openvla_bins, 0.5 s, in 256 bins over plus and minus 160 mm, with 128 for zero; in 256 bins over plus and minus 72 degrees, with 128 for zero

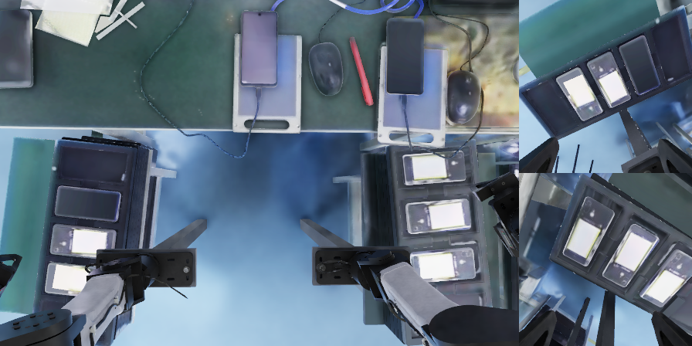R 451 68 639, 4 -12 99, 54 84 8, 92. L -479 200 604, -8 -13 99, 52 -85 -7, 92. Camera 705, 2 -3 -100

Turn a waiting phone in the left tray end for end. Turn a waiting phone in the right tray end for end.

134 144 169 123 124 145 255 131 158 176 123 131 112 255
